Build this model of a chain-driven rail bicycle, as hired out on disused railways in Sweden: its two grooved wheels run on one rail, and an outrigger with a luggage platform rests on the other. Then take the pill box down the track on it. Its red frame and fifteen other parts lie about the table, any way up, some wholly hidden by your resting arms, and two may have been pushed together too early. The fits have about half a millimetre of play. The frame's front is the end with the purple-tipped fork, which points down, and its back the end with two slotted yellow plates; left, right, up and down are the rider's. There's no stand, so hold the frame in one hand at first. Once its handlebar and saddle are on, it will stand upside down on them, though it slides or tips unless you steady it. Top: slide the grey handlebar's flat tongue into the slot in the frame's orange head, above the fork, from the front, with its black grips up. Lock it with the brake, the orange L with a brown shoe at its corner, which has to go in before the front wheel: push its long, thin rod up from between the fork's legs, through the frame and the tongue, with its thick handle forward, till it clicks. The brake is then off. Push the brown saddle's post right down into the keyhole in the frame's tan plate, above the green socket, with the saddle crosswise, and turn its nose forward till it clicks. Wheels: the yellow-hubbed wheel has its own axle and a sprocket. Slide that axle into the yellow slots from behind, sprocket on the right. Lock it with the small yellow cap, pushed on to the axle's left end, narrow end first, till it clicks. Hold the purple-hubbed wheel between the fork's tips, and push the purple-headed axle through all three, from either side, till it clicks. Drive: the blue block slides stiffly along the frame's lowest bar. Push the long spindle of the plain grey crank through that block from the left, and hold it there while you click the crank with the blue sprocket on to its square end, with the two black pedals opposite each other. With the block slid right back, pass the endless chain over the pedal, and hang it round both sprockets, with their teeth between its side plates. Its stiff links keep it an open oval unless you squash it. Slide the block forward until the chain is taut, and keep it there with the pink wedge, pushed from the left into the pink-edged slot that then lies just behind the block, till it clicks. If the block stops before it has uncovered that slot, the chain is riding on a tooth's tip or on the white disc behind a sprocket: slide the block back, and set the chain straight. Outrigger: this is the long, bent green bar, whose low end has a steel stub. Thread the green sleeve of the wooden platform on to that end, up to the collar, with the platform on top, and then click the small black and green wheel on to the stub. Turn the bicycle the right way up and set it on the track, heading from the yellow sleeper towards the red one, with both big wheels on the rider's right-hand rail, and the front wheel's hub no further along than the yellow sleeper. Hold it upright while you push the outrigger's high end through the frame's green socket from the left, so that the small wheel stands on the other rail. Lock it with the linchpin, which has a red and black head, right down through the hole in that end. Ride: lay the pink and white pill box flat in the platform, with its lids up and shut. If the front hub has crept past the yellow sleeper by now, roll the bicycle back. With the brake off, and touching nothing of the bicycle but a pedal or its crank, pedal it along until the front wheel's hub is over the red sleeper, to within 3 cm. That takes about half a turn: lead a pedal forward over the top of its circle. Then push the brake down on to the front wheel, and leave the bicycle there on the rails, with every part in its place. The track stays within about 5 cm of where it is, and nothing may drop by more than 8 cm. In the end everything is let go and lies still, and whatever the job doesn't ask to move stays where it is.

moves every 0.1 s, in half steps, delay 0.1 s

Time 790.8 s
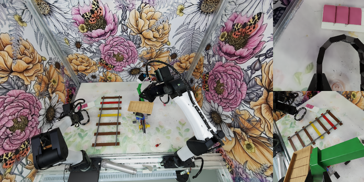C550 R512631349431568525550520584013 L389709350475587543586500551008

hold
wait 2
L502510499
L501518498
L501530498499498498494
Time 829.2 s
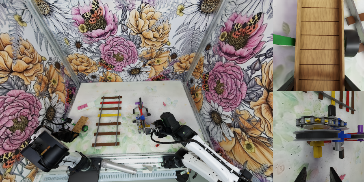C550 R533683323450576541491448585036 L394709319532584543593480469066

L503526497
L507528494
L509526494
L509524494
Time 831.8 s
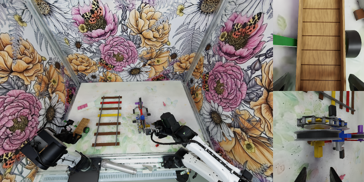C550 R533683322449576542491447584036 L394715319531585543593481470093

L485458481
L477440477
L484426486501506504500
L497424495498510501500
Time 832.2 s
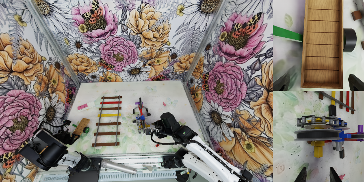C550 R533683322450576542491447584036 L391710317531585544594481472093

L523420523496516499491
L541418545493518498491
L567406565493522496486
L578398571490518494490
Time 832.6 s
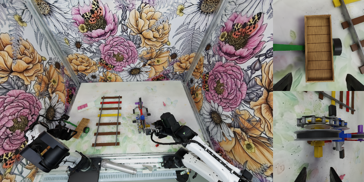C550 R533683322450576542491447584036 L393698323534585541591482463083

L593392565490516494486
L606388557490514494490
L617394544490514494486
L623400536491514496490
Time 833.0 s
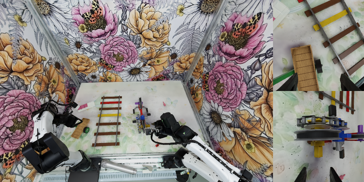C550 R533683322450576542490447584036 L409682336541585534584480449065

L628428539494522502485
L630450547498530507489
L634480554501536512485
L631500565506540517490
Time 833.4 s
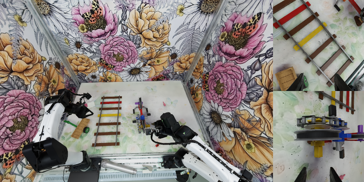C550 R533683322450576542490447584036 L433670343548584524572478434046

L634512562513540517486
L636508562519538518491
L641504550524536514489
L645500543528536511494
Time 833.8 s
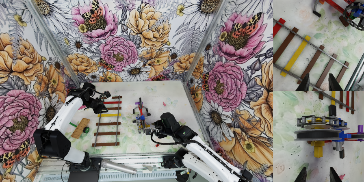C550 R533683322450576542490447584036 L458673348549587511552481416029

L649500525529534507500
L652498518528532505500
L652496504528530503500
L652494498529528501500
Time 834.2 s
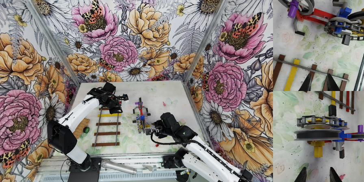C550 R533683322450576542490447584036 L484675347549587505530489405024

L642494488529526499500
L632492484526522497500
L600490495524514496500
L576486505521508494500
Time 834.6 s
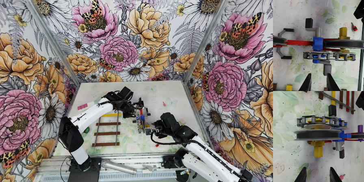C550 R533683322450576542490447584036 L506677339549587501511495401024

L542486518519500495500
L524484529517496495500
L514484531515494496500
L512484530514496496500
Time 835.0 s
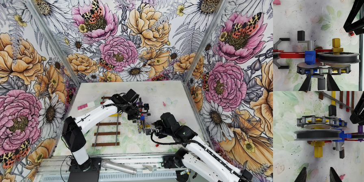C550 R533683322450576542490447584036 L512677336550587501507497400024

L511484528514496496500
L513484528514496496500
L510488522512496497500
L506492517508498498500
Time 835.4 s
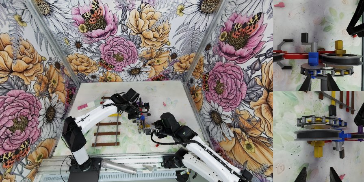C550 R533683322450576542490447584036 L513676338551586504508500400024

L503498510
L501498504
hold
hold
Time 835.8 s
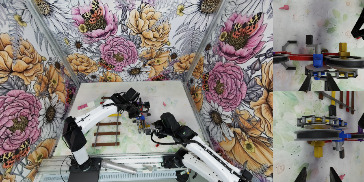C550 R533683322450576542490447584036 L514675340551586507509503400024

hold
R493508504
R487514505499498502500
R480522511499496504500
R477524514498496507500
R475520515498496507500
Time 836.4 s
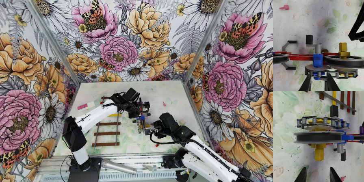C550 R532686323449576541490447584036 L514675340551586507509503400024

R474512513500496508500
R478506512502498508500
R480502509502498508500
R479504507500498506500
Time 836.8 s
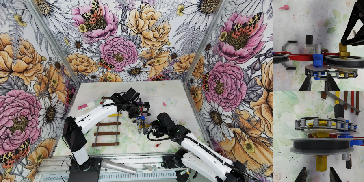C550 R530690325449576540489448585036 L514675340551586507509503400024

R485502506500498506500
R486504504
R486506504
R486504504
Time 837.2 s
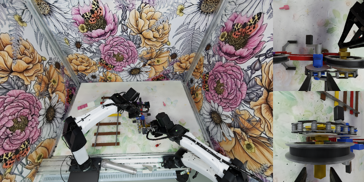C550 R528691326448575540489447584036 L514675340551586507509503400024

R490502501
R491498498
R493498498497500505493
R495498497497500503493
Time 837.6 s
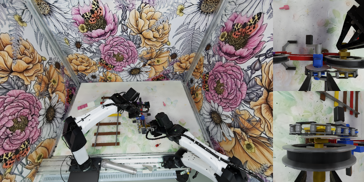C550 R527692327447575540488447584035 L514675340551586507509503400024

R495498497
R495498497
R495498497
R498498499
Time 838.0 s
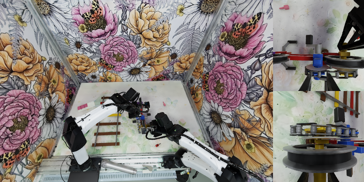C550 R527692327447575539489448584030 L514675340551586507509503400024

R498496501499500502470
R498496501501500502470
R501500498498500501483
R502500499499500498483
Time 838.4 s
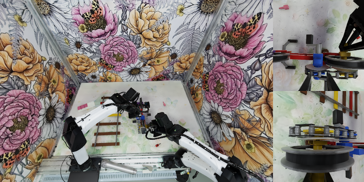C550 R526692327446574539489447584018 L514675340551586507509503400024

R502500499499500498483
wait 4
L505508503
L512514505498502501500
L519526508498504499500
L523534510496506499500
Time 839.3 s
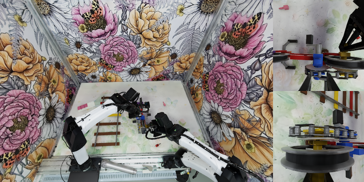C550 R526692327446575539489448585018 L514675340552585507509502400024

L521540511496506499500
L521536509
L520526507
L518522506
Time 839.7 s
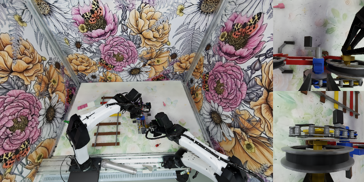C550 R526692327446575539489448585018 L516680341551586503507500400024

L516526506
L517532504
L516536500
L512534499
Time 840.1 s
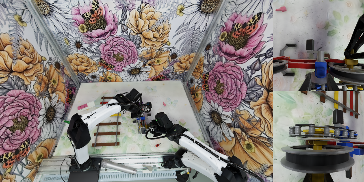C550 R527692327446575539489448585018 L518680342553585505507501400024

L508530498
L504528499
L501528498
L501528496
